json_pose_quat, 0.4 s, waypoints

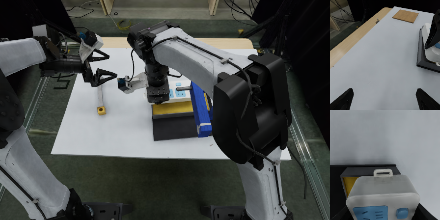R 381 40 81, 11 5 -99, 98 15 11, 72. L 468 210 114, 39 -78 -49, -90 -44 -1, 94. Camera 58 1 574, 46 2 -89, 2 -100 -1
{"right": {"position": [0.381, 0.040, 0.081], "rotation": [0.026, 0.649, 0.759, 0.052], "gripper": 0.072}, "left": {"position": [0.468, 0.210, 0.114], "rotation": [0.266, 0.730, -0.459, 0.431], "gripper": 0.094}}

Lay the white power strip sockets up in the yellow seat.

{"right": {"position": [0.359, 0.015, 0.080], "rotation": [0.015, 0.661, 0.751, 0.004], "gripper": 0.031}, "left": {"position": [0.460, 0.212, 0.110], "rotation": [0.274, 0.732, -0.459, 0.423], "gripper": 0.095}}
